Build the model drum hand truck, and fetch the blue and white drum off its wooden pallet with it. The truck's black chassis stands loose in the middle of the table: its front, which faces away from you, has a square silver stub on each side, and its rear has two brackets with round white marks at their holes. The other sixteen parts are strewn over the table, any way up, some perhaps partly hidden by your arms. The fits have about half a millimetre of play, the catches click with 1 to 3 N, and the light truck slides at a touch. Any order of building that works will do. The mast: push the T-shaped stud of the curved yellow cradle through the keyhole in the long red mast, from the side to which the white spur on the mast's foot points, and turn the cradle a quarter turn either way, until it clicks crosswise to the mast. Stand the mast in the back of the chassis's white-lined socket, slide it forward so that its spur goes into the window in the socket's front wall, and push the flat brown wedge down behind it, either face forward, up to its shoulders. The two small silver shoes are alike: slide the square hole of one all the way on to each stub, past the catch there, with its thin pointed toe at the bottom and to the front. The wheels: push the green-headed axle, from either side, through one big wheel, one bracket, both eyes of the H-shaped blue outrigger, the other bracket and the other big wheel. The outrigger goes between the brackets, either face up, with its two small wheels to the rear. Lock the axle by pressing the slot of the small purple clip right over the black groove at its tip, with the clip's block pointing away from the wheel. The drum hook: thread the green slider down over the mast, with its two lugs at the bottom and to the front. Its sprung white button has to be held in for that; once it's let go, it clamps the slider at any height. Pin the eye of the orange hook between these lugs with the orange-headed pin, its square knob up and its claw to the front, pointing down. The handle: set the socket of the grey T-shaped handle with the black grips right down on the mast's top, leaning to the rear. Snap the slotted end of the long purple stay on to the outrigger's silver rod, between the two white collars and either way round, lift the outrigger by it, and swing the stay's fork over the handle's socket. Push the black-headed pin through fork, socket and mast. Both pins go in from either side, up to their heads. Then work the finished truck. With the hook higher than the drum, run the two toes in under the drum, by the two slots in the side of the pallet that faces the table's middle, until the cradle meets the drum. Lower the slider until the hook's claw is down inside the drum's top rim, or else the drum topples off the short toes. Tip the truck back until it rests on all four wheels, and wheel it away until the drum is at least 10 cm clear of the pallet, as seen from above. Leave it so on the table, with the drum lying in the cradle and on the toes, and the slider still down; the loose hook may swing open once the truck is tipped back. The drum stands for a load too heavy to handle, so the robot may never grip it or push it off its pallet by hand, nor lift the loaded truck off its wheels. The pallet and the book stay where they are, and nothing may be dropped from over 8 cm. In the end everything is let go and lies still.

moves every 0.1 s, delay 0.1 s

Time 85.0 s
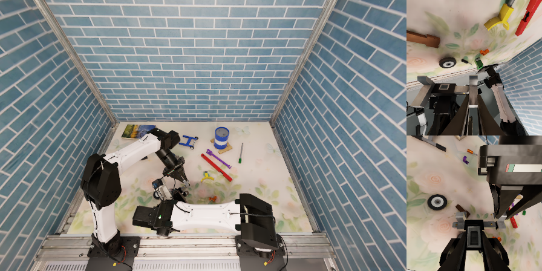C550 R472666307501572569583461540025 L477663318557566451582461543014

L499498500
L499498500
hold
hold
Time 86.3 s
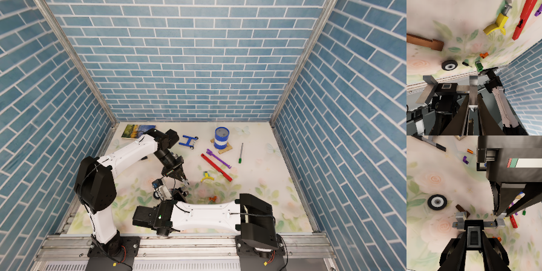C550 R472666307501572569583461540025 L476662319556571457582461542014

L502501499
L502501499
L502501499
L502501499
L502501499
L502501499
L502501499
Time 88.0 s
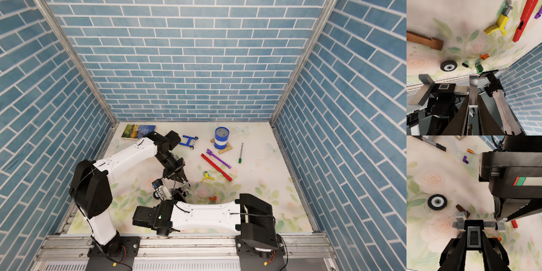C550 R472666307501573569583462540025 L477662317555574462581461543014

L498500502
L497500502
L498498502
L499498501
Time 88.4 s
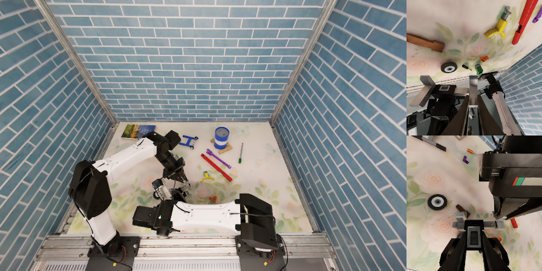C550 R472666307501573569583462540025 L477663318555575463582462544014

L499498501
L499498501
L499498501
L499498500
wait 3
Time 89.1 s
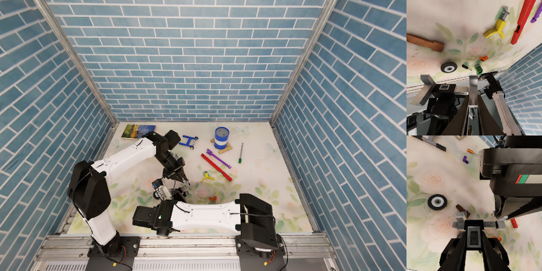C550 R472666307501573569583462540025 L477662318555575464581461543014

hold
hold
R500500501
R501500502 L500500500500499499490
L499501500
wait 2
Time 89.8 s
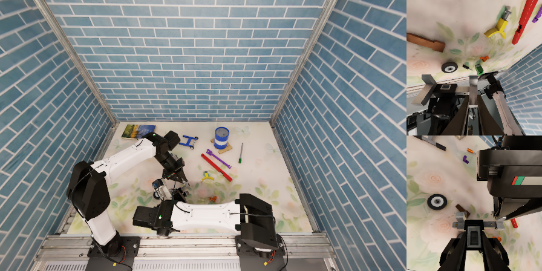C550 R473666307501573569583461540025 L477663317555575464581462543014

L500498502
L499499501
L498500500
L498501500
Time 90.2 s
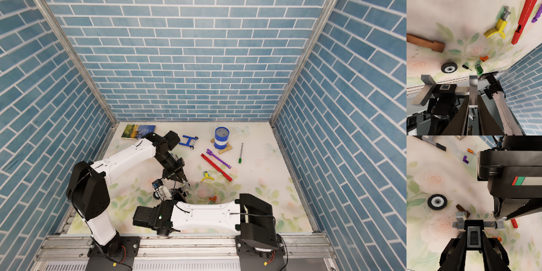C550 R472666307500573569583462540025 L477663317555575464581461543014

L498501500
L500502499
L501501498499500500490
L501501497
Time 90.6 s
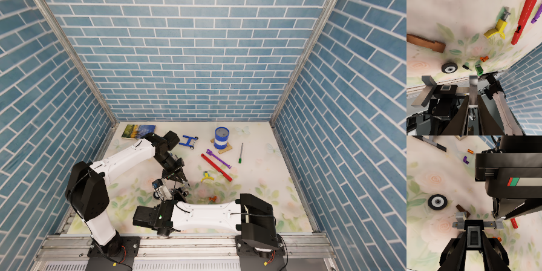C550 R472666307500573569583462540025 L476663317555575465581461543014

L500500497
L499499498
L499498498
L498499499
L498499500
L497499500
L497500500
L497501498
L496502497
L495502496
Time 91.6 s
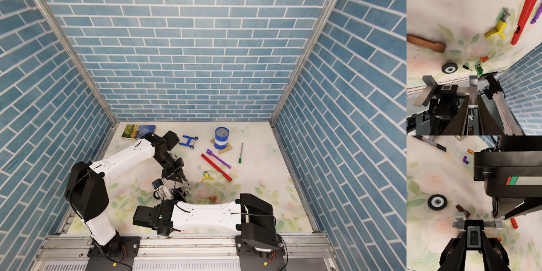C550 R472666307500573569583462540025 L476663317556575465581461544014

R501500500501500499490 L494503497
R501499500 L494503497
R502499501 L495503497
R502499501 L495503497499501501490
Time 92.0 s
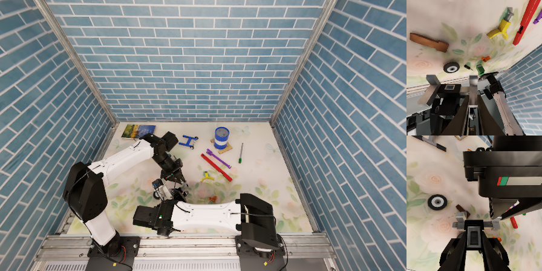C550 R472666307500573569583462540025 L475663316556575465581461544013

R502499501 L495503497
R503499501 L493504496
R503499501501501498490 L492505495
R503499501 L490506495
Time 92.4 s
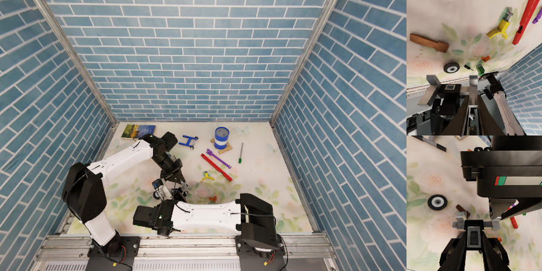C550 R472666307500573569583462540025 L474664316556575465581461544013

R503498501 L490506495
R501498501 L490505495
R501499501 L490505495
R501498502501501499490 L489505495499500503490
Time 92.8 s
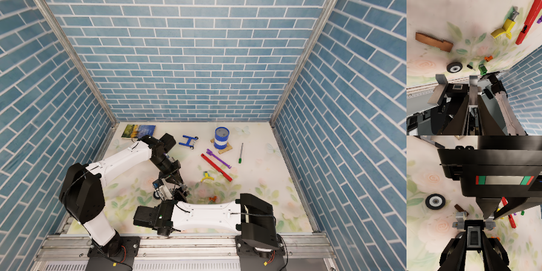C550 R473666308502572570583460539025 L472665315556575464581461544013

R502498503 L489506494498501504490
R502498503 L489506494497501504490
R504498503502501498490 L488508493497501505490
R505497504503501497490 L486509492496500506490
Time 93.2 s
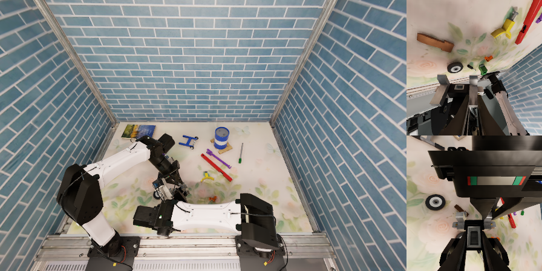C550 R473666308501572570583460539025 L472665315557575465580459544013

R505497504502501497490 L486509492496500507490
R506497504502501497490 L486509492496501507490
R503498502502500498490 L489508493496501506490
R501499501501500499490 L492507494496501505490
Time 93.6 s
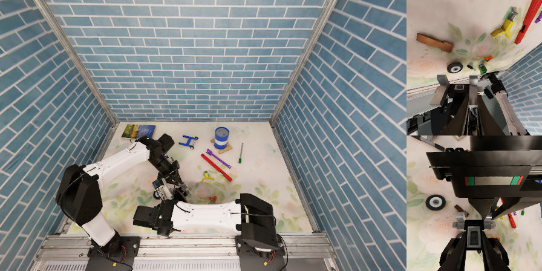C550 R473665308501572570583461539025 L472665315557575465580459543014

R499500499 L493506494497501505490
R497501498500499500490 L496504496497501503490
R495501497499499501490 L498503497498501502490
R495502497 L498502498
R496502497 L498502498
R496501498 L498503498
R497502498 L498503498
R497502498 L498502498
R497502498 L498502498
R497502498 L498502498
R498502499 L499503498
R498503499 L499504498
R498503499 L499504498
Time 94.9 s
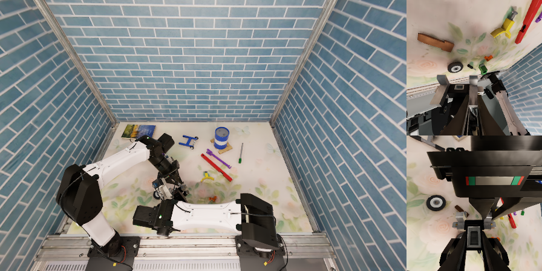C550 R473665308501572570583461539025 L472664315556575465581460543013

R498503499 L499503498
R498502499 L499503499
R499502500 L500502499
L500502499
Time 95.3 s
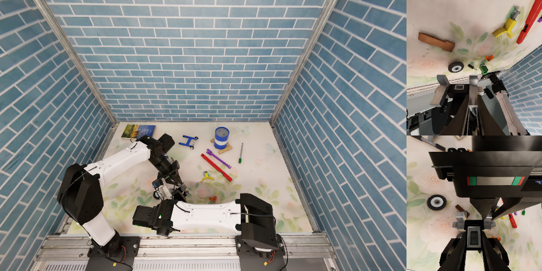C550 R473666307501572569583461540025 L472665315556575464581461544013

hold
hold
L499501500500499500514
hold
L500500500500500500506
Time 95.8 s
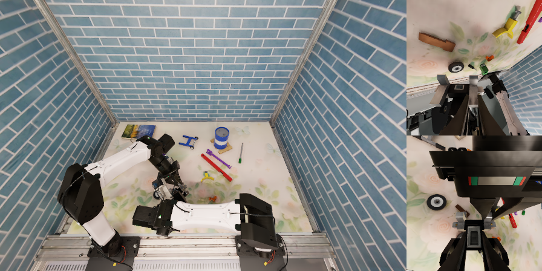C550 R473666307501572569583461540025 L471665314555575463581462544025

L501500501501500499495
L502499501
L502499502
L502499502
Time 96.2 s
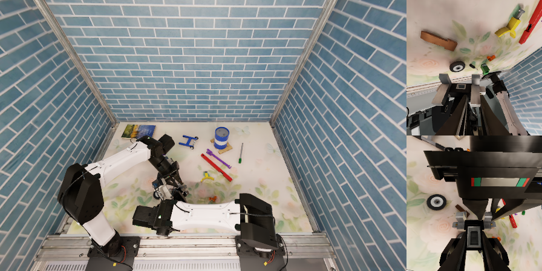C550 R473666307501572569583461540025 L471665314555575463581462544021

L502499503
L502499502
L501499501
L501499501
L501498501
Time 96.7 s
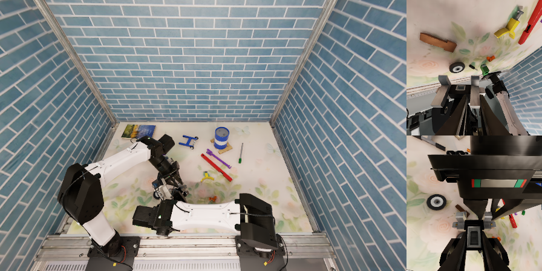C550 R473666307501572569583461540025 L471666314555575463581461544021

L501497500
L499496501
L497494503
L493489505
L489483508500499500500
R499502501500500501490 L481479516500496500500
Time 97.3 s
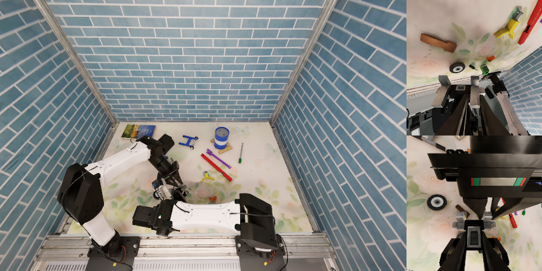C550 R472666307501572569583461540025 L470664316556575465581460544021

R499503503500501502490 L474479520500494500500
R498508511501503504490 L466485523499490501500
R498514518502504506490 L463490524498488501500
R499517521502505506490 L466493521498489501500
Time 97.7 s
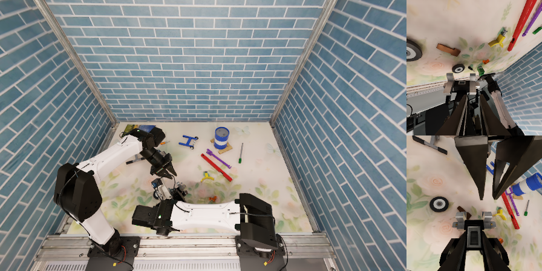C550 R471667310498572570586465538025 L460660324560575472574460554021

R501522529503507507490 L467494521499489500500
R499523534504508510490 L467495521500488500500
R498523537504508512490 L467496521499488500500
R500522540506509513490 L472497517499490500500
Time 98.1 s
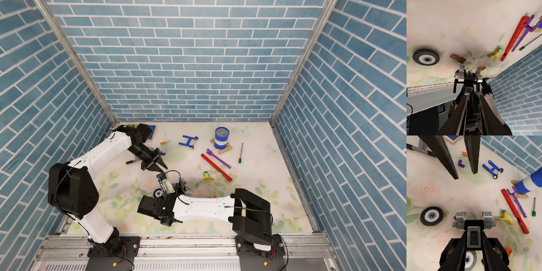C550 R472674319499571571591470530025 L451659330563575480567460563021

R500520541507509515490 L478497512499492500500
R500517539507508515490 L482497509499494500500
R504515540508509516490 L488497506499496500500
R506512541509509516490 L492497504
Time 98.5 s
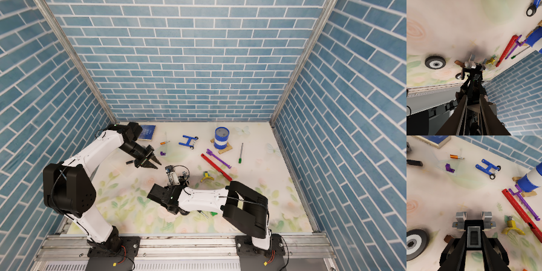C550 R474681331499567574596480520025 L445659334565575485561460568021

R507510540510509516490 L496497502
R508508535510508514490 L497497501
R506504529509507513490 L497498501
R505501523508505512490 L497498501
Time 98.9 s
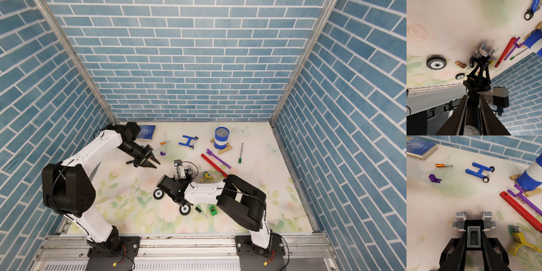C550 R478686341499562578599489510025 L444659334565575486561460568021

R504499520507504511490 L498499501
R504499517506504509490
R503500513505503507490
R503500510505503506490
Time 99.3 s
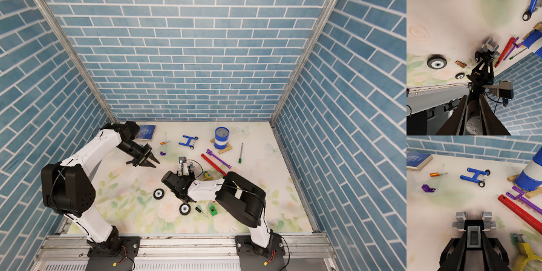C550 R480686346499559581600495505025 L444658334565575485561461569021

R504501509504502506490
R505501509504502506490
R506501510504503506490
R504501508504502505490
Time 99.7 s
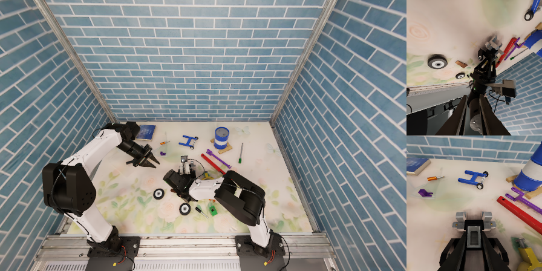C550 R481687349499557582600498503025 L444659334565575485561461569021

R502500506503501505490
R501499503503501504490
R500499502502501504490
R500499502502500503490
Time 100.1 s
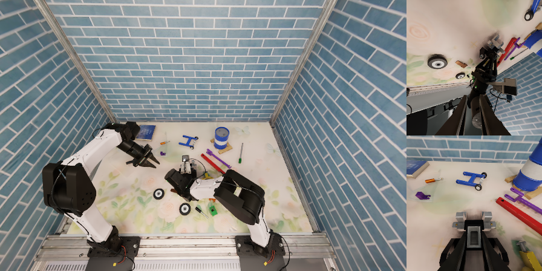C550 R482687350499556583600499502025 L444659334565575485561461569021

R500499502502500503490
R500499502502500503490
hold
hold
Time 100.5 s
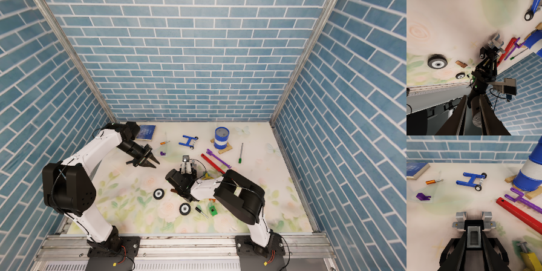C550 R482687350498555584600502502025 L444659334565575485561461569021

hold
hold
hold
R501502499
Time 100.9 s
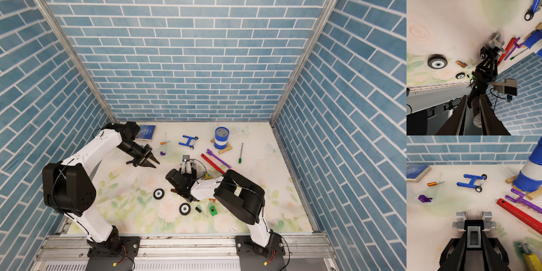C550 R482687350497554584600502502025 L444659334565575485561461569021

R501504499
R501506500
R500508500
R500509500
R500509500
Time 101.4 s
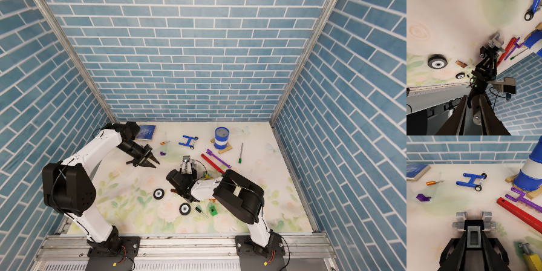C550 R482689350497554584600502502025 L444659334565575485561461569021

R500507500
R499504500
R499503500
R499502500
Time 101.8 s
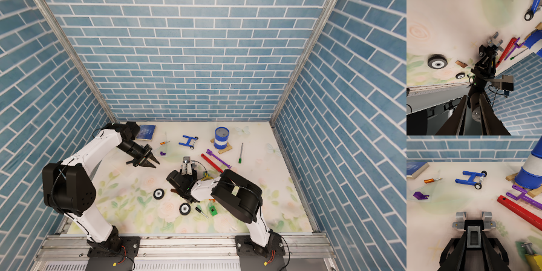C550 R482690350497554584600502502025 L444659334565575485561461569021

R499502500
R500502500
R500502500
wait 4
R499501500499501500514
hold
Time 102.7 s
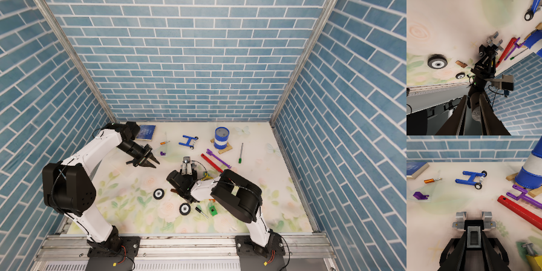C550 R482690350497554584600502502025 L444659334565575485561461569021

R499501500499500500508
R499503499
R500504498
R500504498
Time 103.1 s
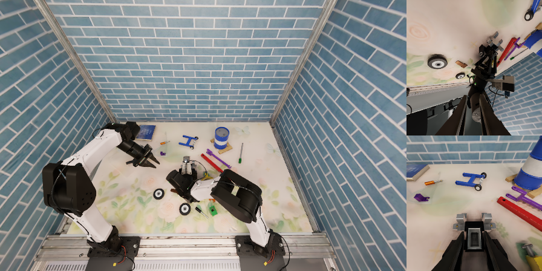C550 R482690351498553585600503501034 L444659334565575485561461569021

R500504498
R500504498
R500503498
R499503499
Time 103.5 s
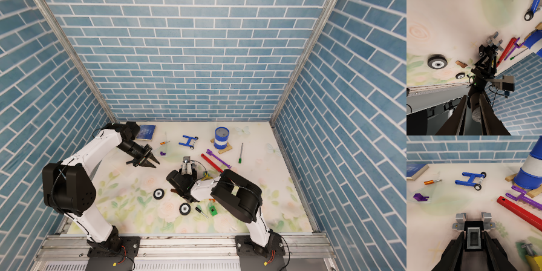C550 R482690350498554584600502501034 L444659334565575485561461569021

R499502499
hold
hold
R500497500
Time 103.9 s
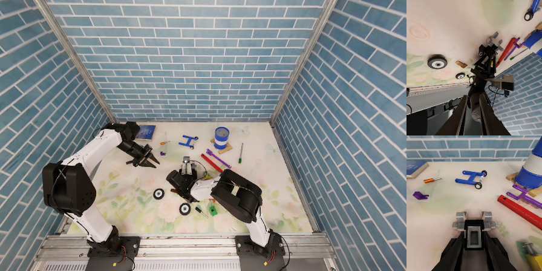C550 R482691350497555584600502502034 L444659334565575485561461569021

R500494500
R500486500
R500478500
R505473498499496500500
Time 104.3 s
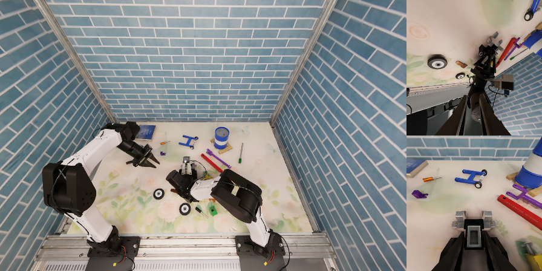C550 R482690350498556583600500502034 L444659334565575485561461569021

R509468496498492500500
R518473493495487498500
R525486488492482495500
R528498484490478492500
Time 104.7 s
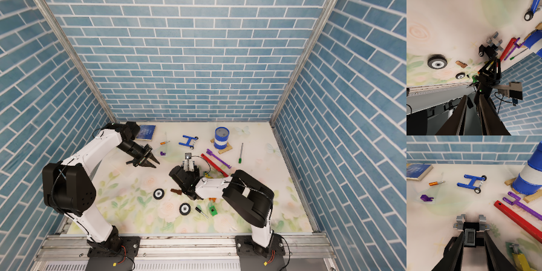C550 R487683350492559580600501509034 L444659334565575485561461569021

R526503482489475492500
R523502481489473493500
R521500480489471493500
R521501479489471493500
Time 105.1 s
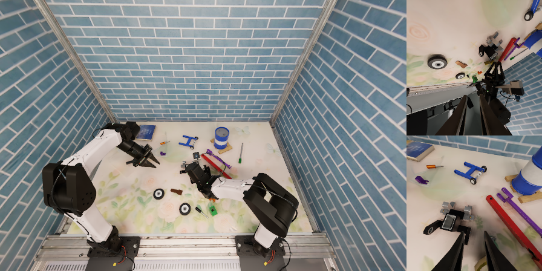C550 R499684347480571568595497532034 L444659334565575485561461569021

R521502478488470493500
R521505476488470493500
R522506474487469493500
R521507473488470493495
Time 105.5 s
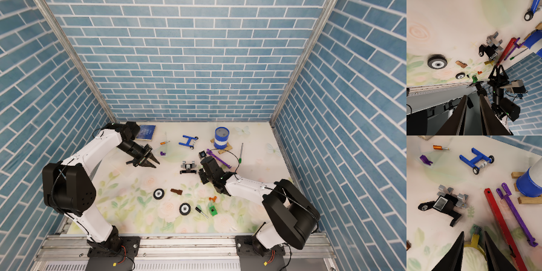C550 R507684345471580553585496552033 L444659334565575485561461569021

R519506473489471494495
R513505474491475495500
R509502477492478496500
R506500480494481498500
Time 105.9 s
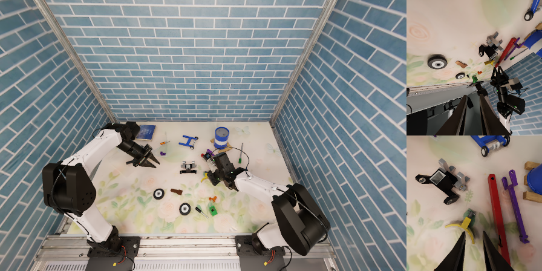C550 R514687340468587538574498568029 L444659334565575485561461569021

R505496486496484499500
R504493489498486500500
R502491491499487500500
R502491492499488501500
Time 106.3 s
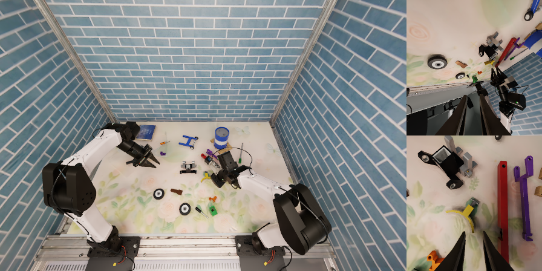C550 R516688338467590529567500575029 L444659334565575485561461569021

R503491492499488501500
R502492493499490501500
R499492494500492501500
R496492495501494502500
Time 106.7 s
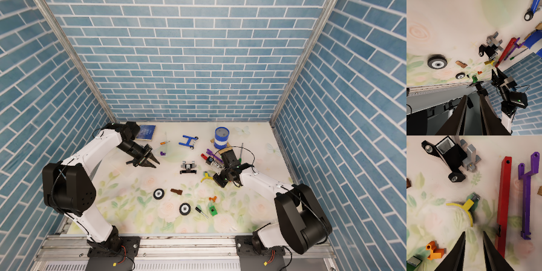C550 R518688337466591526562501578029 L444659334565575485561461569021

R495492496501495502500
R495492497501496503500
R496492498502496503500
R496493499502497502500
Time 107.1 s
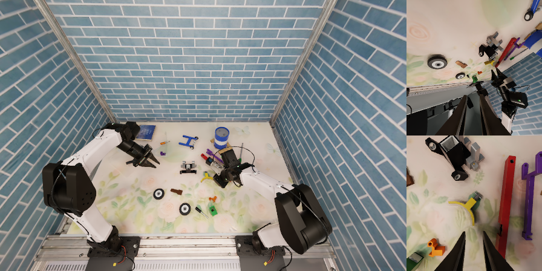C550 R517687337465590525560502580029 L444659334565575485561461569021

R498494499502498502500
R499497499
hold
hold
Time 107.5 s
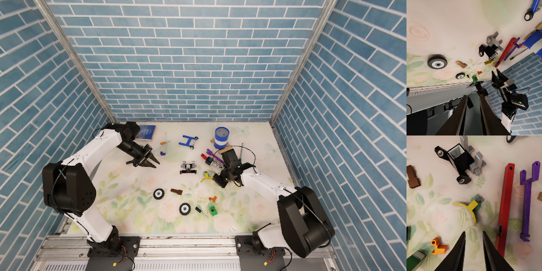C550 R517686336463589525559502581029 L444659334565575485561461569021

R501502499
R501502500
R501502500
R501502500
R501502500
hold
hold
R500502499
hold
R500502499
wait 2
R499506500
R497510501
R496516503
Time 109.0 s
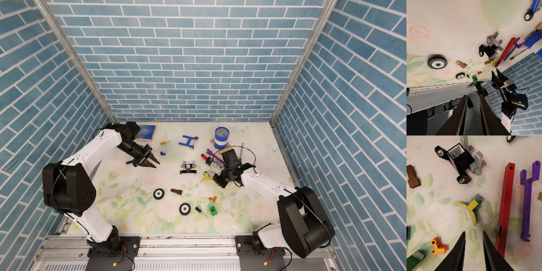C550 R517687337463589526559501581029 L444659334565575485561461569021

R495520504
R496520505500501499500
R496512505
R496509505
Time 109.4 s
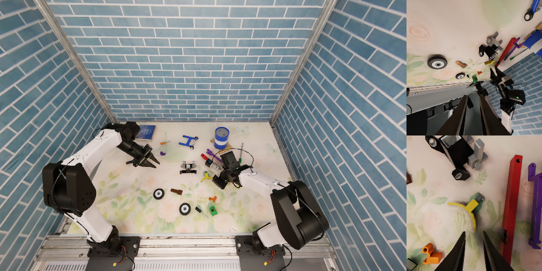C550 R517692337463590525559502581029 L444659334565575485561461569021

R496508505
R496511503
R497513502
R497510501
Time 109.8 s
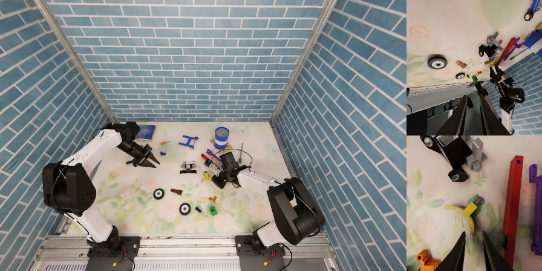C550 R516694338463589526559502581029 L444659334565575485561461569021

R497510502
R497510502
R498509501
R499507500
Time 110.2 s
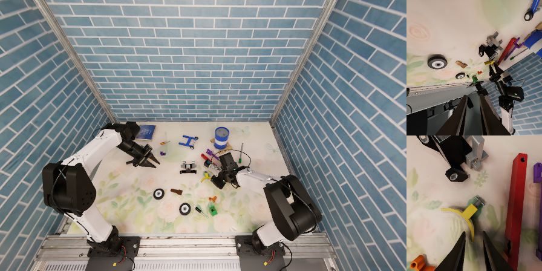C550 R515696339463589526559501581029 L444659334565575485561461569021

R499504500
R499504500
R499504499
R499504499
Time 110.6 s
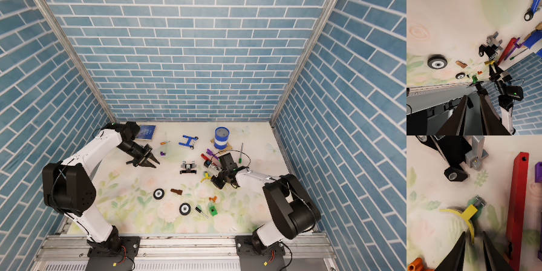C550 R515697339463589526559501581029 L444659334565575485561461569021

R500502499
hold
hold
R500500500500500500471
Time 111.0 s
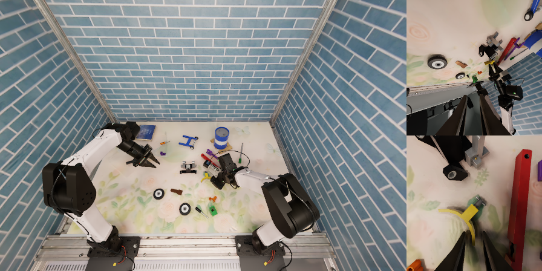C550 R515697339464590526560501580020 L444659334565575485561461569021

R500500500500500500471
R500500500500500500490
hold
hold
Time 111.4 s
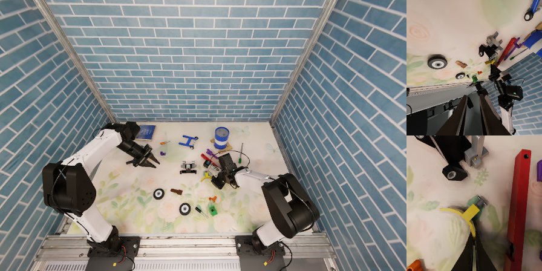C550 R515697339464589526560501580004 L444659334565575485561461569021

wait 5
R501496500 L503499499502498500500
R501492500 L507499498504497500500
R501485501499501500497 L515499497509494500500
R500477501 L521496496514491500500
